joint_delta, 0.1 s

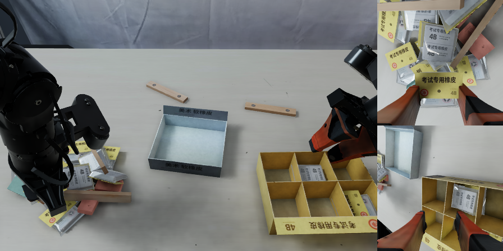R joints -9 103 -60 43 64 -36, 318 -211 103, 5 60 -80, 4 -80 -60, 39. L joints -21 97 -53 19 54 17, 280 218 65, 14 25 -96, -81 -53 -26, 45. Camera -11 -12 476, 71 2 -71, 2 -100 -1

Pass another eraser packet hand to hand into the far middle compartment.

R528480530537470492501 L512486460443538430455
